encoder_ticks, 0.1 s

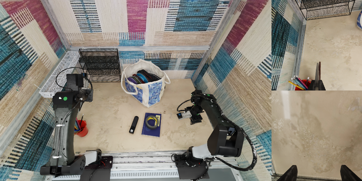R joints -8 84 67 -74 0 -105, 237 -338 123, 0 -1 -100, 99 13 -1, 67. L joints 1 73 100 -74 -10 6, 293 337 360, 68 19 -71, 6 -98 -20, 6. Camera -134 53 879, 65 -1 -76, -2 -100 0
1958,3005,2814,1202,2053,853,67,2057,2876,3183,1209,1939,2114,6

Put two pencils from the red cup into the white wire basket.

1958,3005,2814,1202,2053,853,68,2195,2852,3199,1351,2143,2181,0
